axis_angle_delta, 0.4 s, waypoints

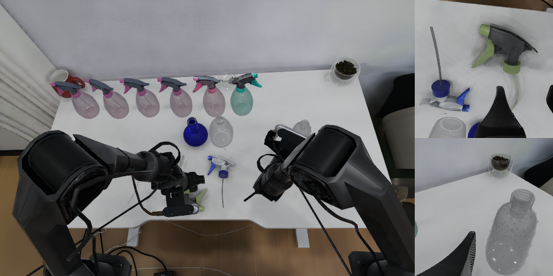R 365 -197 138, 77 -48 -41, -53 -85 0, 99. L 240 147 96, 14 2 -99, -10 100 1, 48. Camera 2 -1 850, 47 9 -88, 0 -100 -10

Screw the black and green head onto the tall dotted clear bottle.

right position: 3.2 -2.1 -6.3; rotation: 0.05 -0.05 -1.00 0.3; gripper: 10.0
left position: 0.3 0.1 -6.9; rotation: 0.50 0.26 -0.83 2.0; gripper: 4.7
